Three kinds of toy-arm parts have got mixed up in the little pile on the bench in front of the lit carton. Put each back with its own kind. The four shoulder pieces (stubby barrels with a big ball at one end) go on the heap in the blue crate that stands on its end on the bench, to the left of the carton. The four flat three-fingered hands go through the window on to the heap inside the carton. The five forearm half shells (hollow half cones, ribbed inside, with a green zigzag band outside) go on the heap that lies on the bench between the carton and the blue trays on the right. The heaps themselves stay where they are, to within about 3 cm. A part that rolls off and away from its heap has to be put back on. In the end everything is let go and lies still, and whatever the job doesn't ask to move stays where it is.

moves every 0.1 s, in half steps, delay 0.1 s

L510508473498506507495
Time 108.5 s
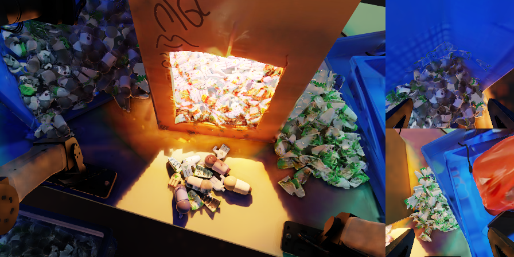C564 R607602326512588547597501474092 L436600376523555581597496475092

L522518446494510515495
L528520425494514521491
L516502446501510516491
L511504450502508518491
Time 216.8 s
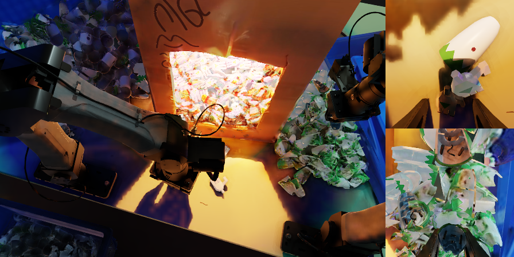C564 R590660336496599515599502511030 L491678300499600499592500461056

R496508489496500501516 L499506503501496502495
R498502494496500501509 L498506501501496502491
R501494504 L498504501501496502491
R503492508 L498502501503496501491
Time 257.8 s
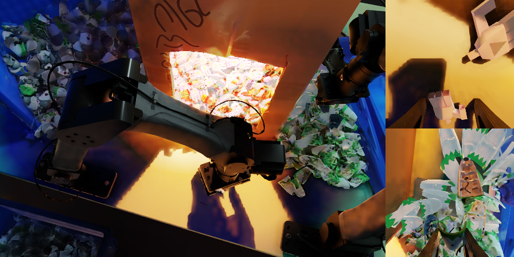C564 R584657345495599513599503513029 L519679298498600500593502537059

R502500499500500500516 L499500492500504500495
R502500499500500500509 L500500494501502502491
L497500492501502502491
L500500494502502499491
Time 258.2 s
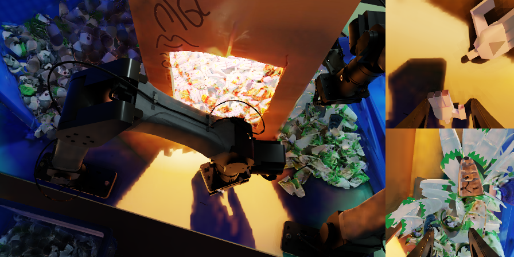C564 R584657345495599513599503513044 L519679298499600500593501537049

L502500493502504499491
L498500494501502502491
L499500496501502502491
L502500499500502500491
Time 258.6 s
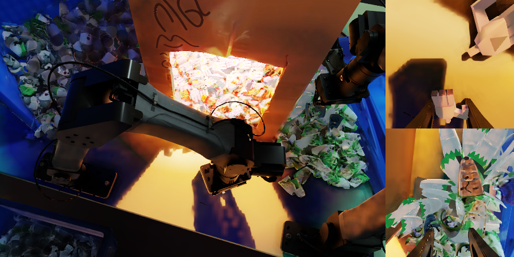C564 R584657345495599513599503513044 L519679297499600500593501536038

L502500499502502499491
L501500497500502500495
L502500499500502500495
R501464508508500499500 L516464499501500491495
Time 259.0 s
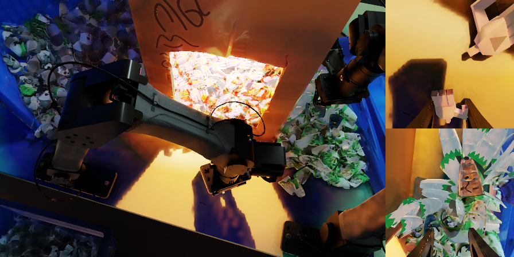C564 R584657345495599513599503513044 L519679297499600500593501536037

R503426516516500499500 L533426497500500481506
R503408516518500498500 L534400499500500481500
R504396524522500497500 L530380502500500481500
R503418516516500497500 L520394504499500484500
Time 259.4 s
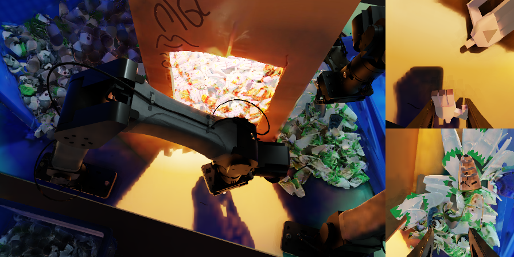C564 R584652344495599513599503513044 L519674296498600500594502535037

R503446509508500499500 L516420503500500487500
R501464504502500499500 L506444504500500494500
R502468506502500499500 L501452504501500496500
R503472508502500499500 L501454504501500496500
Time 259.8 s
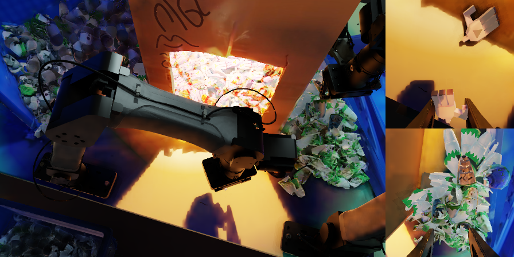C564 R584646343495599512599504513044 L519667296496600500594503535037

R501478510 L506460504500500494500
R503482514 L512464504499500490500
R503484514 L514466504501500489500
R503484514 L514466504501500489500
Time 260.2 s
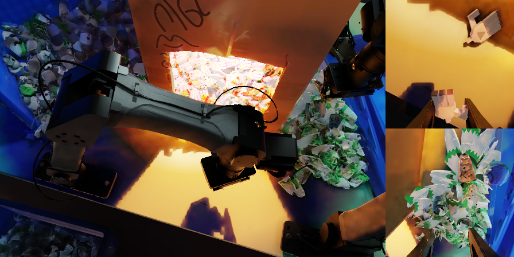C564 R584645342495599511599504513044 L518665296494600500593505535037

R503484514 L514466504501500489500
R503484514 L514468504501500489500
R502486512 L510472505499500492500
R502492506 L508476504499500492500
R501498504 L505480503500500494500
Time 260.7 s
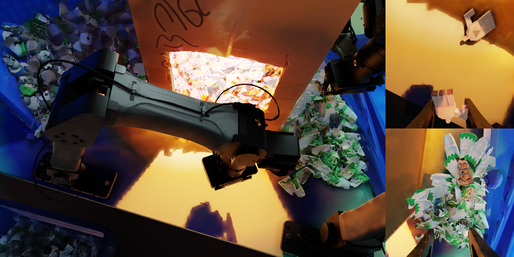C564 R584644344495599513599503513044 L519663296496600500594503535037

L503490501
hold
hold
hold
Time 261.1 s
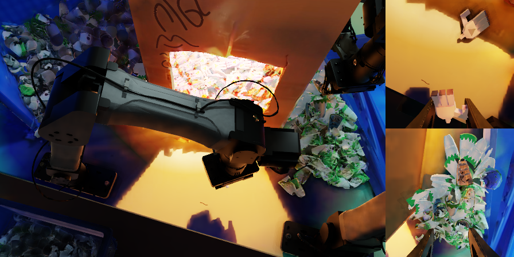C564 R584644344495599513599503513044 L519661296499600500594501535037

L493494530513500502500
L488486559526502502500
L486480572530502501500
L486474589536502501500
L482474597541504503500
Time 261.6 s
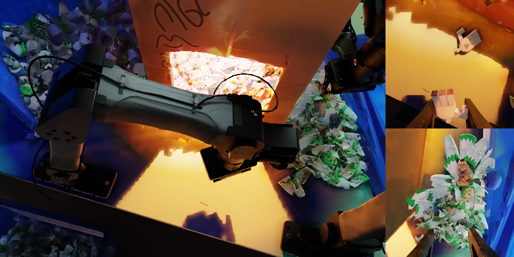C564 R584643344495599513599503513044 L518659303498600509594498534037

L480480591539504504500
L479480594542504505500
L474480597542504507500
L471486590540504508500
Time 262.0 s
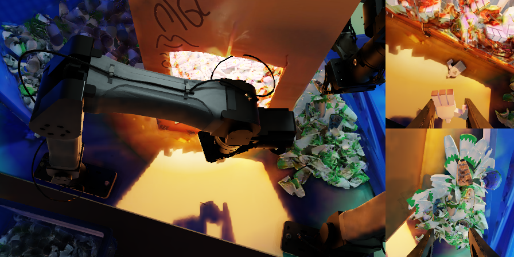C564 R584643344495599513599503513044 L517654315500596527594491532037

L466488594542504511500
L465486596544504513500
L470488588541504509500
L469486590544504511500
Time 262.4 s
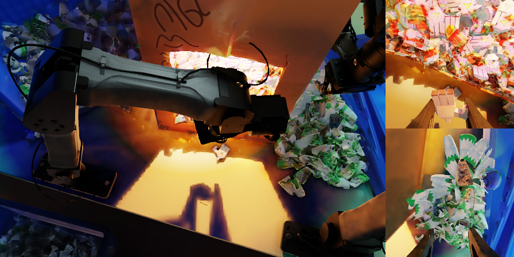C564 R584643344495599513599503513044 L514651328498590544595487529037

L468484593546504512500
L470488580540502512500
L470496573542502513500
L472502566542502513500
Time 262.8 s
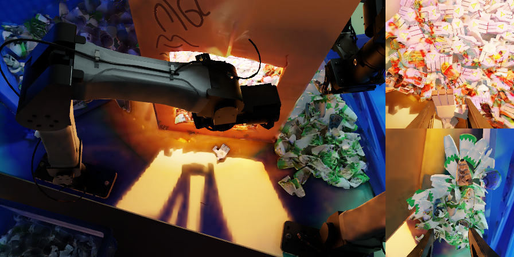C564 R584643344495599513599503513044 L512648340499580561595483524037

L470506561539502515500
L472514549532500515500
L476518535523500513500
L479524526518500511500
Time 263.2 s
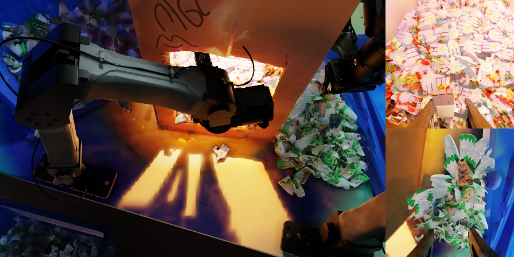C564 R584643344495599513599503513044 L511648347499569572596481520037

L480526522514498510500
L479530520513498513500
L479530520512498511500
L479536520511498513500
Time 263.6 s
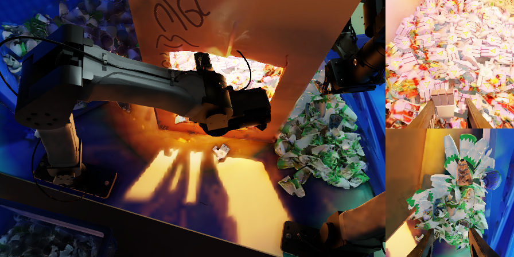C564 R584643344495599513599503513044 L511649349500565576596479518037

L479538518509498514500
L480534515507498515500
L479534511505498515500
L480532511505498515500
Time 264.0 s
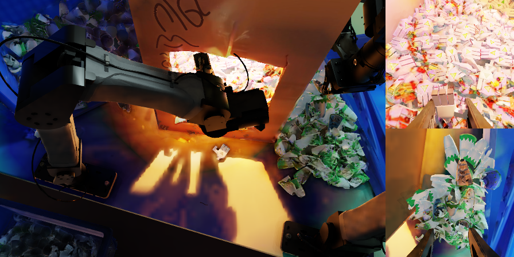C564 R584643344495599513599503513044 L511650351500563578596478518037

L480532511504498513500
L480532511504498513500
L480534509503498514500
L484528508502498512516
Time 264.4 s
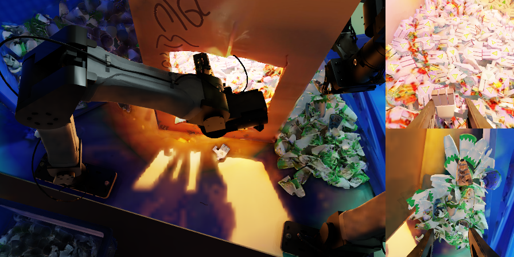C564 R584643344495599513599503513044 L510651351499562578596480518037

L491516505503498508516
L497506503501500504509
hold
hold
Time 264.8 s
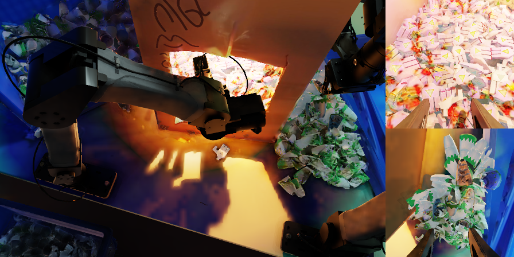C564 R584643344495599513599503513044 L509654352496561579597484518052

hold
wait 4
L506466487501500496500
L513430477501502491500
L522432459489512491500
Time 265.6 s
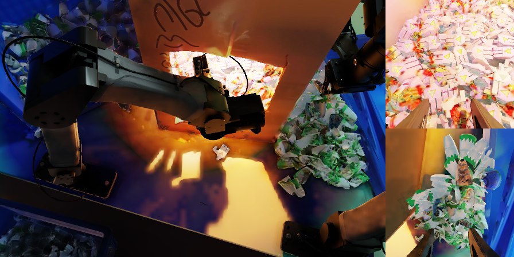C564 R584643344495599513599503513044 L507654352494561579598487518052

L535440442477520487500
L527460423468528492500
L523476410461534498500
L514486403459540503509
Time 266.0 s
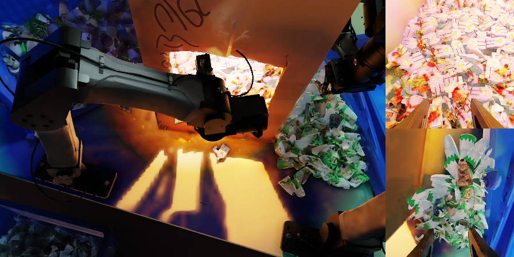C564 R584643344495599513599503513044 L509649345498568573599491511052

L505492401460542507509
L499492401461544509500
L492496401461544511500
L497492402463548510500
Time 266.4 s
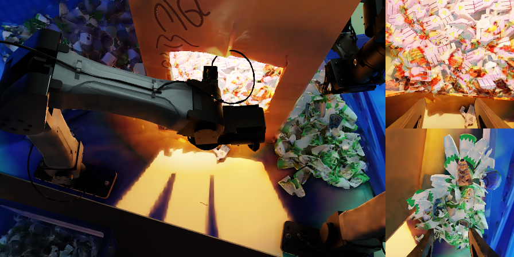C564 R584643344495599513599503513044 L509650332507580560600498492060

L502486400464550506500
L512496410470550504500
L517508425476544504500
L518516439480538504500
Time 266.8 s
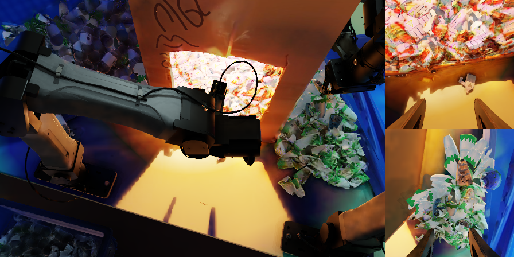C564 R584643344495599513599503513044 L510651320514588546596501470060

L516510453485530501500
L513514464490522501500
L511516471492516503500
L511516475492514503500
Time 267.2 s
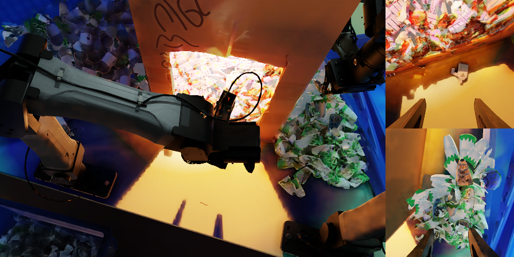C564 R584643344495599513599503513044 L513653316518590540591500459060

L509520478494512502500
L509520478494512502500
L508518480494510502500
L510518480494510502500
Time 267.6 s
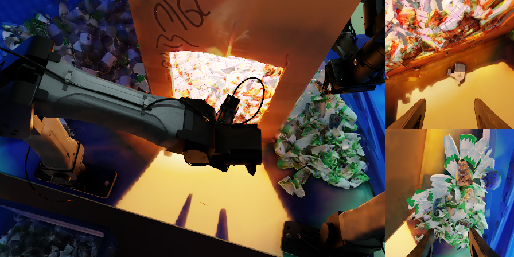C564 R584643344495599513599503513044 L515656316519590539589501455060

L508514478494508502500
L504508480494506502500
L502504480494506500500
L502502480494506500500
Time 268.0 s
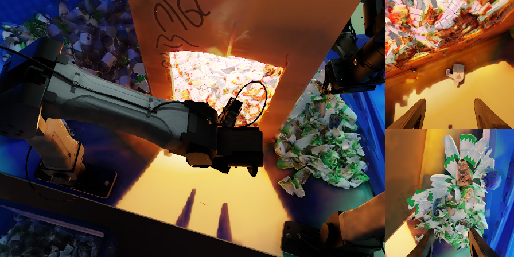C564 R584643344495599513599503513044 L515658316519590539589502453060

L502502480494504500500
L502500480494504500500
L503500482494504500500
L503500489
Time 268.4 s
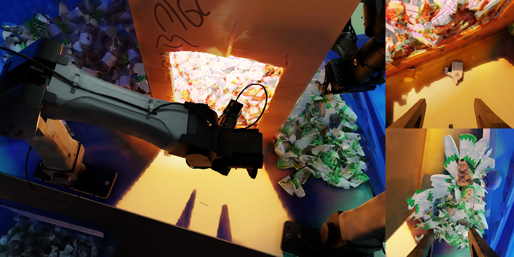C564 R584643344495599513599503513044 L516658314519591538588501452061

L503498495
L501496497
L502496499
L502496499
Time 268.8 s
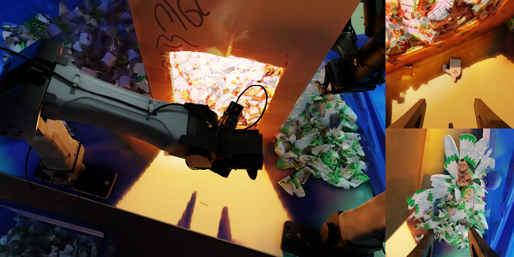C564 R584643344495599513599503513044 L516659313520591536587500451061

L503496501
L503496501
L503496501
L503496501
L503496501
L503496501
L508518516501496497500
L512538530
L512560536
L496578539501496508500
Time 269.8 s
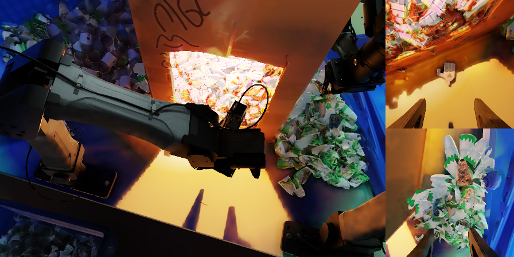C564 R584643344495599513599503513044 L519660314524590536587496451061

L487576532501498510500
L489564525501498508500
L488552521500498506500
L487548519498498507500
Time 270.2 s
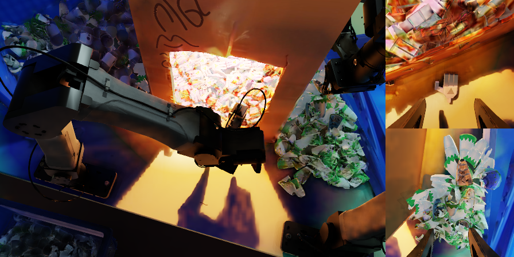C564 R584643344495599513599503513044 L521669318523590537588497452061

L485546520498498507500
L487544517498498507500
L484542516500498506500
L484540516500498506500
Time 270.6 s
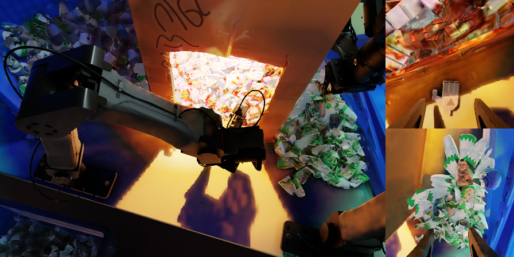C564 R584643344495599513599503513044 L522673320522590537588497452061

L484534514500498506500
L483528512500498506500
L484524503500500506500
L484522495499502504500
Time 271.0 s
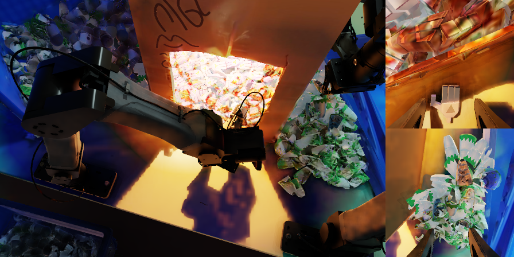C564 R584643344495599513599503513044 L522675321522590537588498452061

L484522495499502504495
L484520497499502504495
L485518499499500504491
L485518499499500504491
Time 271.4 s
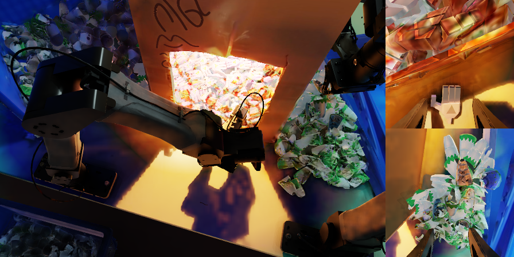C564 R584643344495599513599503513044 L522675321522590537587498452054

L485518499499500504491
L485518499499500504491
L487516500499500504491
L491512499499500503491
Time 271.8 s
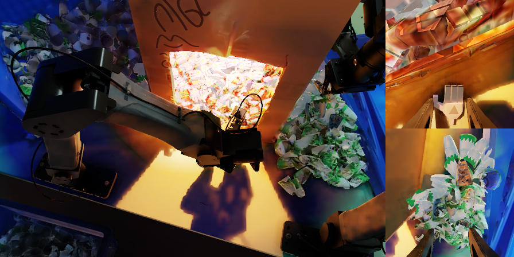C564 R584643344495599513599503513044 L521676321521590537587499451040

L493510498497500503491
L495510497497500503491
L495510497497500503491
L492512496497500503491
